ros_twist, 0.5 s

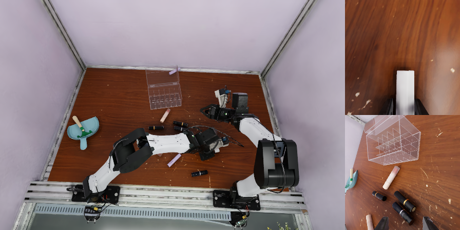R 377 -168 125, 46 72 -52, 26 -66 -70, 37. L 216 -209 13, 15 -53 -84, -96 -26 -1, 26. Camera -107 -17 898, 51 0 -86, 4 -100 2

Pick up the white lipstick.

right_twist: {linear: {x: 0.000, y: 0.000, z: 0.000}, angular: {x: 0.00, y: 0.00, z: 0.00}}
right_gripper: {position: 0.037}
left_twist: {linear: {x: -0.001, y: 0.000, z: 0.000}, angular: {x: 0.00, y: 0.01, z: -0.01}}
left_gripper: {position: 0.011}
